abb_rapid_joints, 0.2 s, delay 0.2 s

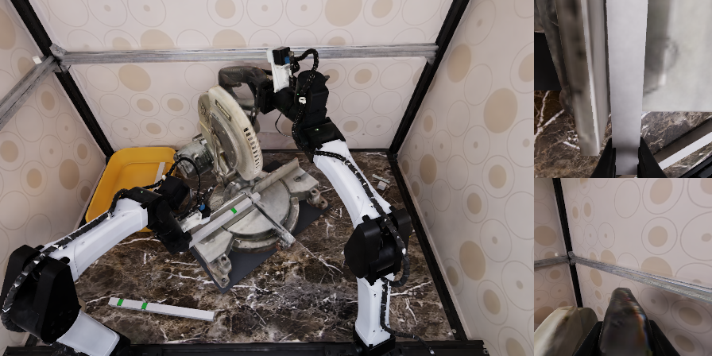R joints 21 113 118 2 -19 4, 540 -45 472, 76 64 11, 65 -76 -3, 37. L joints -23 91 68 -61 3 26, 273 176 111, 8 -10 -99, -76 -65 1, 20. Camera -129 -65 882, 64 0 -77, -1 -100 -1
T_ROB_R: MoveAbsJ [20.9,113.5,118.3,2.0,-19.4,3.8], vmax, fine, tool0;
T_ROB_R: g_MoveTo 37.0;
T_ROB_L: MoveAbsJ [-23.3,90.6,68.2,-60.7,2.9,25.8], vmax, fine, tool0;
T_ROB_L: g_MoveTo 19.9;

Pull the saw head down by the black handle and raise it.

T_ROB_R: MoveAbsJ [21.0,115.2,123.2,1.8,-21.5,2.7], vmax, fine, tool0;
T_ROB_R: g_MoveTo 30.5;
T_ROB_L: g_MoveTo 0.0;
